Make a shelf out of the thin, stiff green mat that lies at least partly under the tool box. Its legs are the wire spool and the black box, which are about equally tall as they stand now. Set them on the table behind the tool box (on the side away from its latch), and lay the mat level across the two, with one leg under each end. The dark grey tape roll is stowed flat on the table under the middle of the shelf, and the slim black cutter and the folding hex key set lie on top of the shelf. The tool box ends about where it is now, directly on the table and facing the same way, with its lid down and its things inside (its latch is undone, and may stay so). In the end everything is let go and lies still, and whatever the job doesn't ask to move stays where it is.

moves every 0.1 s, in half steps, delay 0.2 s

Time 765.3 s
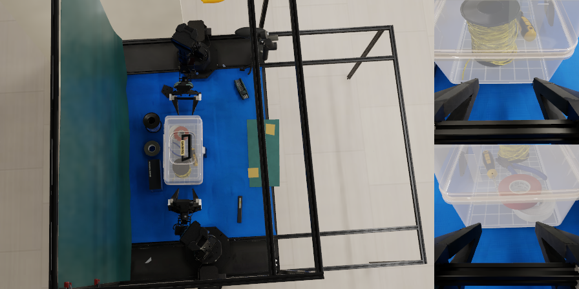C577 R464999426499534406400501501062 L462999338501539592600499499061

R495498482494500500500 L493498514512500499500
R494498472490500499500 L487496521520500501500
R494496466488498499500 L482494525524500501500
R500490472492498500500 L489488519516500501500
R503482480 L493480514508500500500
R507476488 L497474510
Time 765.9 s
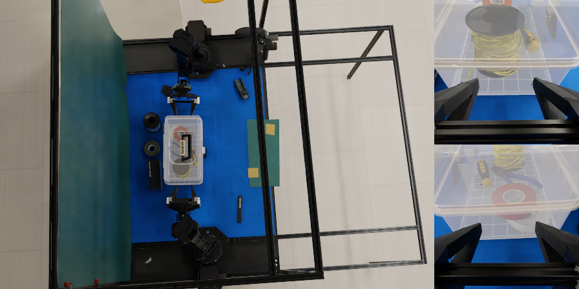C577 R461999421498529404400501502062 L461999342502529596600498499061

R507466486 L497464510
R507456484 L499456512
R507448484492496500500 L501448514506502504500
R519442483492496500500 L515444513506502504500
R529440484490498499500 L529442514508502504500
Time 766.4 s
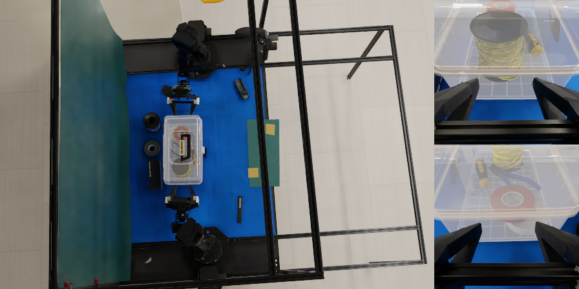C577 R461999421498533405400501503062 L459999342501530595600497500061

R557448485488496501500 L561456514508504504500
R579460487488496499500 L583468515510504505500
R593466486488496499500 L597476516510504503500
R595468486488496499500 L599476514510502503500
R591468487488498499500 L595476514510502503500
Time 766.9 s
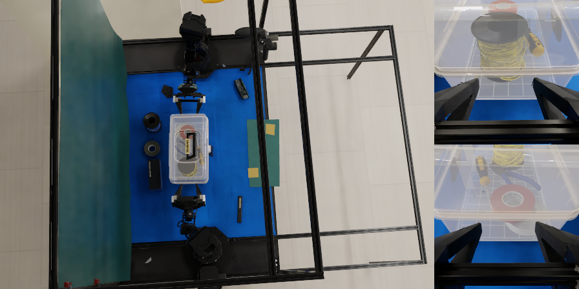C577 R468999421498534406400501502062 L467999342500531595600497501061

R587468489486500497500 L589474513510500503500
R585470487486502495500 L587476513508498502500
R587470485488502495500 L590480509508498500500
R589472483488502495500 L590482507508498498500
R591476487490502495500 L591480512508498498500
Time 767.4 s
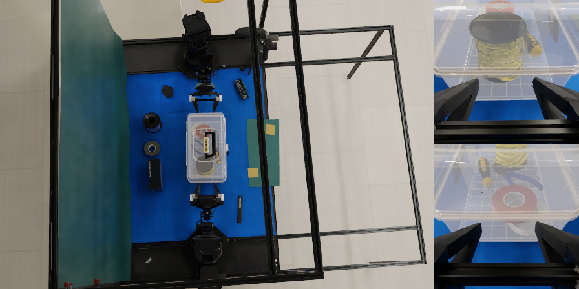C577 R490999422500533406400498499062 L489999344500531595600501500061

R583484489492500496500 L583482517508498498500
R575488490492500496500 L575486517510498497500
R547500489492502496500 L547498517510498499500
R525508487492502496500 L523506515510498499500
R511506489492502496500 L509504515510498499500
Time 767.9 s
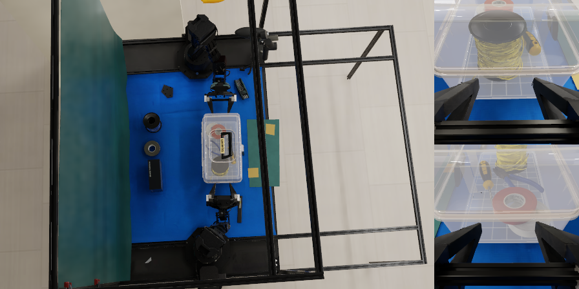C577 R506999422501532405400498498062 L505999343500532595600502499061

R507498488492502494500 L505496512510498497500
R509492489490500493500 L507494510510500497500
R511492491490500493500 L507496510508500496500
R509492490492500496500 L507496510508500498500
R508492492492500496500 L507498510508500498500
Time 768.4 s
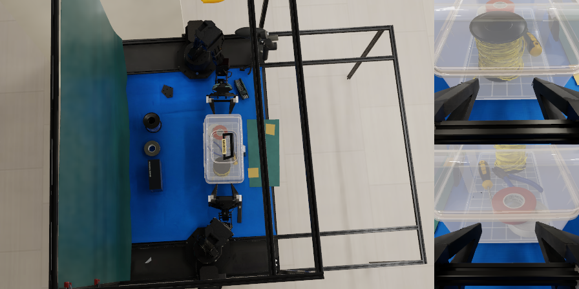C577 R508999422500532405400497499062 L507999343499530595600503501061

R508498496494500496500 L506502504506502498500
R508504500494500496500 L506508498
R505508520506500498500 L497510478486500497500
R500508538516498499500 L489514455470500498500
R542480541505480520500 L497502446463506476500
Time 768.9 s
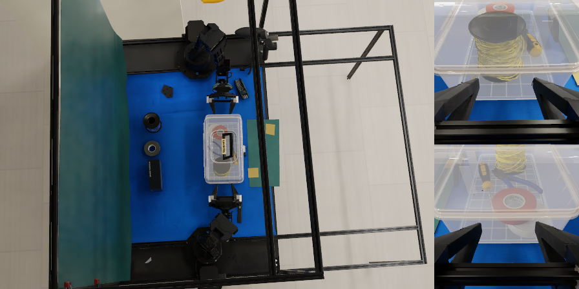C577 R508999422499530404400498500061 L508999343498529596600502501060

R580454535488466539500 L503496444463508456500
R617436525475462553500 L517484443464512440500
R637428514467464554500 L528478442462516432500
R646442497468478558494 L538488436451520451495
R649464483470488562494 L536502434443524477495
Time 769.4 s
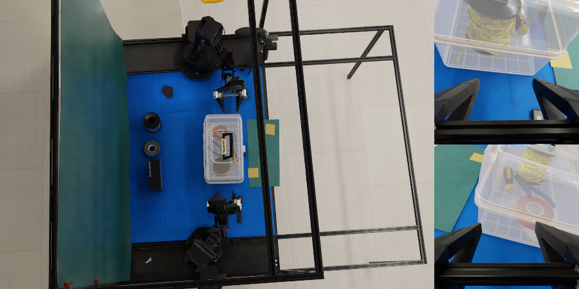C577 R521999428509526404406469483061 L511999333516549586595469499060

R652484469474500561490 L546504443446528493490
R600492478484504533493 L528502462455518507493
R602496474484506531500 L522508461446520525500
R618496465484512539492 L522512459439528546494
R645496461481516545493 L525514455436536560494
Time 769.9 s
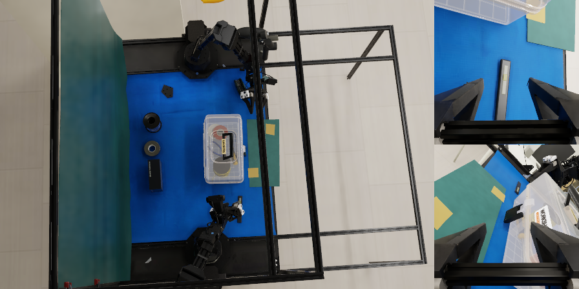C577 R548999423506511401432428488050 L518999321536574557588453505050

R641504462487520543489 L522510459448534567492
R629510462491524544493 L520508465456532567495
R599542460499528548495 L511502483475522545500
R573568458505532550500 L502498496491510521500
R542582464509528547500 L498496504500502508500
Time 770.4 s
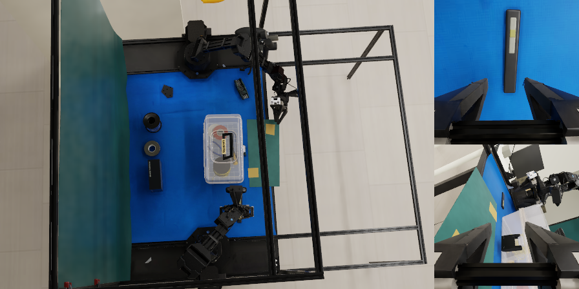C577 R574999412488501401469405503037 L523999311505599515600495496040

R520582467512526539500 L500496506
R509562477507516518500 L502496504
R509544487 L502494504
R512512495496500494500 L500496502
R514490499496498494500
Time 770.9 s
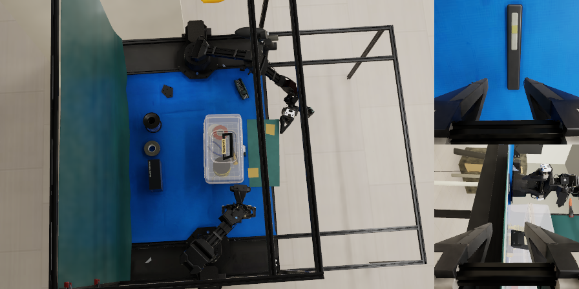C577 R579999406469502405504400497036 L523999311500599512600501494040

R514476497494496492500
R516474497494496492500
R516474497496496492500
R514474499496496492500
R514474499496498492500
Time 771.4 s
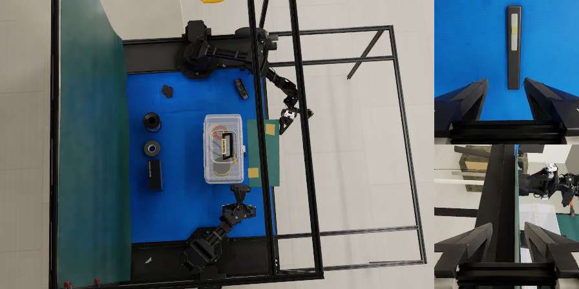C577 R579999406468501405505400497036 L523999311499599512600502493040

R512476499496498492500
R508478498498498494500
R506482498
R504488500
hold
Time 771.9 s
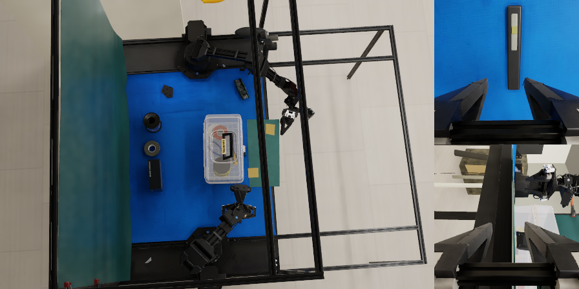C577 R580999406469501405502400498036 L523999311499599512600502493040

hold
hold
hold
hold
hold
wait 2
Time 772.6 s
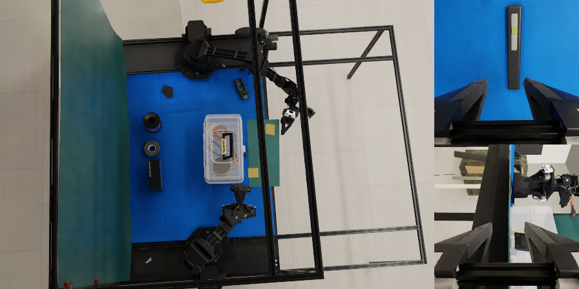C577 R580999406470501405501400498036 L523999311499599512600502493040

R480502503
R460502504500502500500
R452500505
R448500505
R454500503498502502488
R464502504500502502488
R478502503500502502493
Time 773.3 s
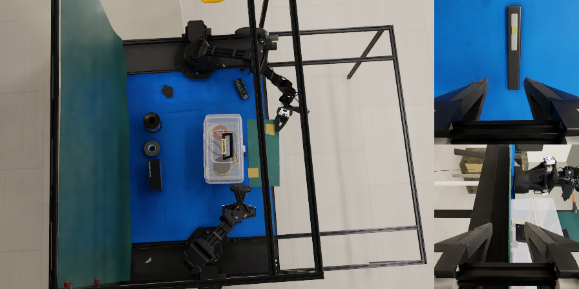C577 R572999407469501405500400498034 L523999311499599512600502493040

R490500501
R494502498500500500475
R496502498500500500475
R496502498500502502488
R496504498
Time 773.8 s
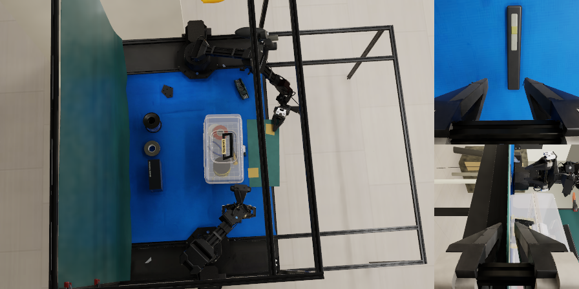C577 R569999408469501405501400499013 L523999311499599512600502493040

R496504498
R496502498
R498492500
R500484498
R504470500
R508454500
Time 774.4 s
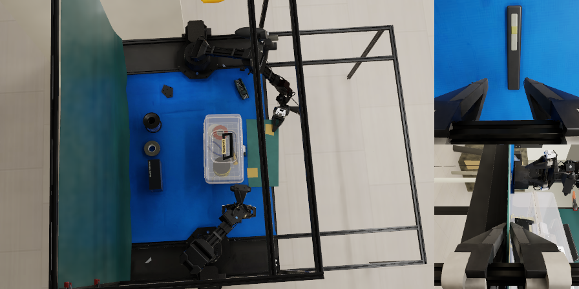C577 R569999408468501405501400498002 L523999311499599512600502493040

R508446502
R508446502
R506454504
R506462504
R506476504
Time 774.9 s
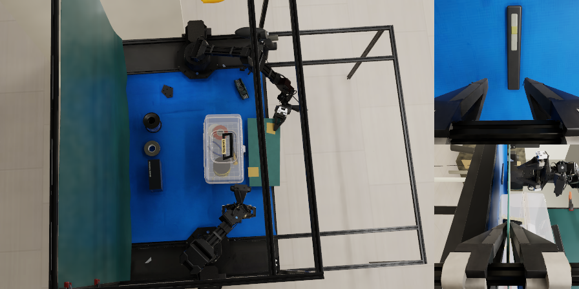C577 R570999407468501405501400498002 L523999311499599512600502493040

R504486504
R504492504
R504492504
R504492504
R504492504
R504492504
R504496504
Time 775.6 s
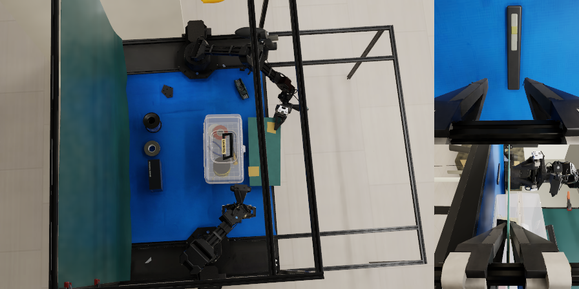C577 R570999407468501405501400498002 L523999311499599512600502493040

hold
hold
hold
hold
hold
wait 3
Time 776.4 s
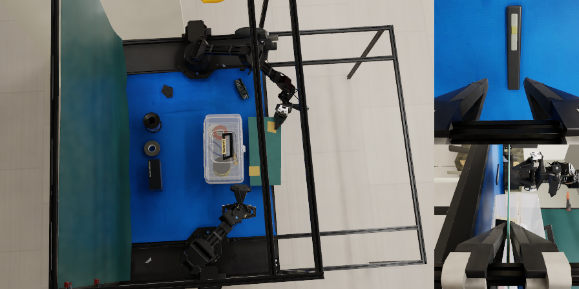C577 R570999408468501405501400499002 L523999311499599512600502493040

R500480502
R500458506
R501426512498500498499
R501406516496500498499
R503392520
R501386520498500500499
R495384522
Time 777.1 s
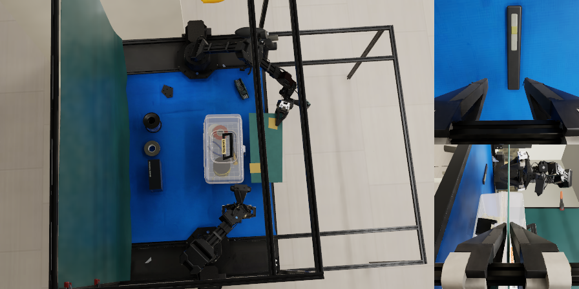C577 R571999410468500405501400500002 L523999311499599512600502493040

R489384521498500500499
R459400518498500500499
R431412516498498500499
R399444508
R382472501
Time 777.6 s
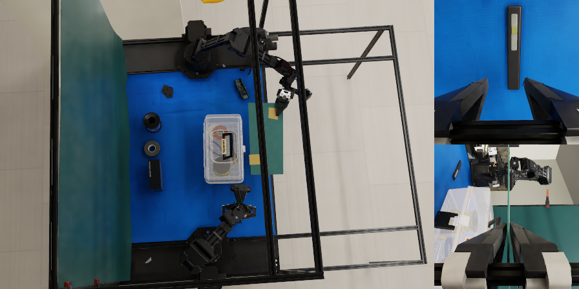C577 R568999414469498405502400501002 L523999311499599512600502493040

R368496492
R366506490
R366510492500500502499 L508508506
R370512494 L515516513
R370514494 L511536515
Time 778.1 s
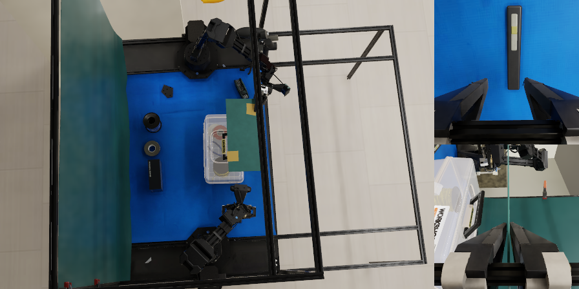C577 R540999416470497405501400502002 L523999311499599512600502493040

R368514494502498502499 L507552512
R368516494 L501552510
R370516496 L494552502
R372518496 L492548500
R372518496502498504499 L490544501
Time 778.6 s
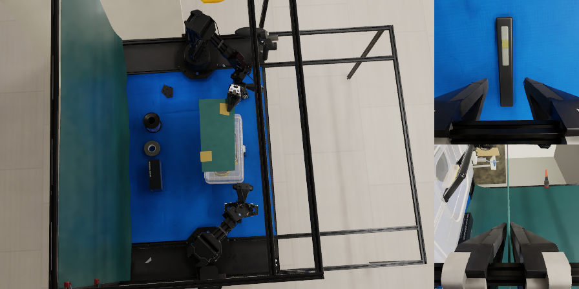C577 R510999416471497404500400504002 L526999314500599513600501492040

R370520494 L488534499
R370522494506500504499 L488524499
R372522494506500504499 L488518497
R372522494508498504499 L488516497
R378526495510498505499 L486514495
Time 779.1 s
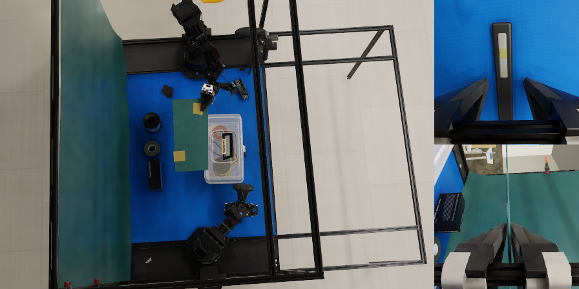C577 R484999417472495404499400506002 L526999315500599513600501491040

R382528495510500505499 L486512495
R386536493512500505499 L486510495498496502460
R386542491512500503499 L484510493496496502460
R397566488512500501499 L482510493496496504475
R407576484508500500499 L482510493496496504482
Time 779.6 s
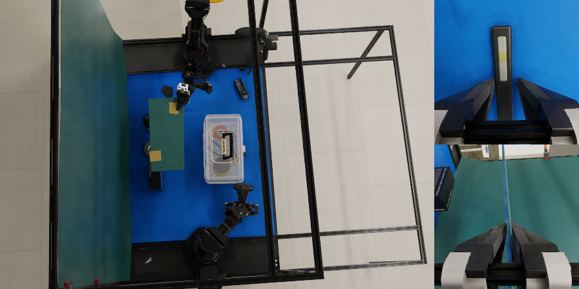C577 R457999417473492404500400508002 L527999316501599515600500491025

R431588482506498498499 L484510493496496504482
R447596483504498494499 L486510493496498504482
R463604486502500492499 L488490495
R471606488502502494499 L490470495
R477596491502504494499 L494456498
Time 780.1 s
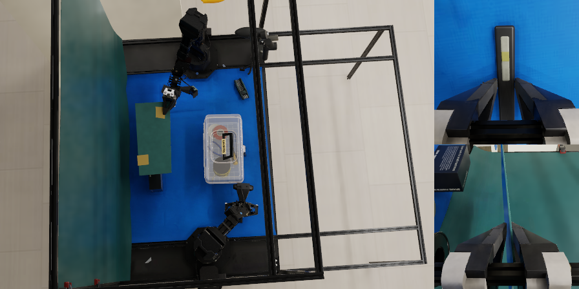C577 R440999416476496403502400504002 L527999316501599514600500492019

R476582493502506494499 L508442508
R480558499502506494499 L508458508
R484538501504506496499 L506476506
R484528501504506496499 L504488504
R484524501504506496499 L506490506
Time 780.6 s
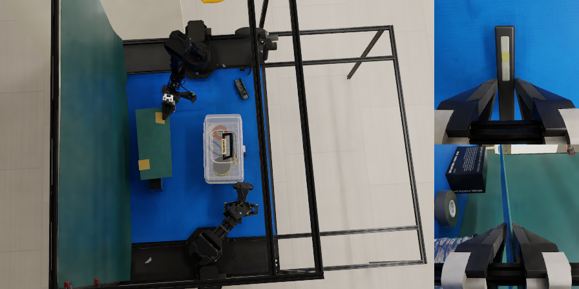C577 R439999415477495403502400505002 L526999315498599511600503493018

R484524501504506494499 L506492506
R484526503506506494499 L506492506
R488518501504504496499 L504494504
R492510502 L502496504
R496506500
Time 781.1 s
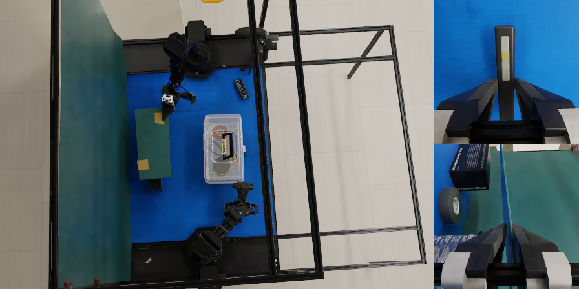C577 R437999415476496403501400504002 L526999315499599512600502493018

hold
hold
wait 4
R500510494502502500499
R501520486504502500499
R501526478504500500499
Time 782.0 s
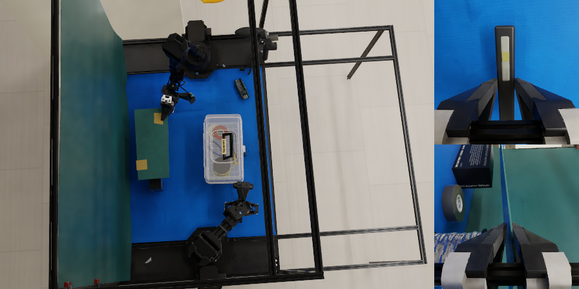C577 R436999415474497403500400503002 L526999315499599512600502493018

R508528474506498500499
R507522482
R506518492
R508516496
R508514498
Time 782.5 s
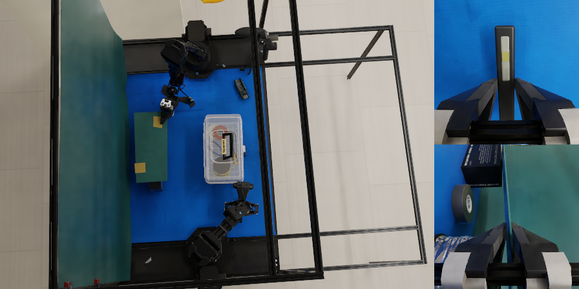C577 R435999412473500404498400500002 L526999315499599512600502493018

R508512496
R508512496
R508508496
R508506498
R508506498502498500523 L466478498500494500490
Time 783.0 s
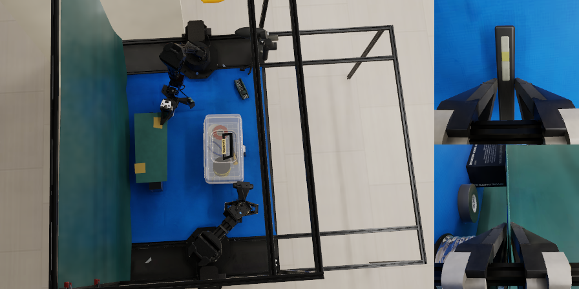C577 R435999411472500404499400500002 L526999315499599512600502493018

R508506498502498500523 L436456498502490500490
R508504498502498500516 L398436494500484500490
R508502498 L376430489498480502490
R508502498 L366430490496478502490
R504502500 L362436494496478502490
